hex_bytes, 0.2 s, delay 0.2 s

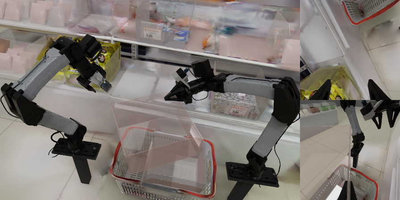R 97 554 675, -92 28 -29, -30 1 95, 3. L -204 555 748, 26 90 35, -61 43 -67, 60. Camera 1118, 3 64 76, 100 -4 0

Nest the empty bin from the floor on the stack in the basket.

7718279528757F27EDFFF95E7BA7A47DC8BF8605D5
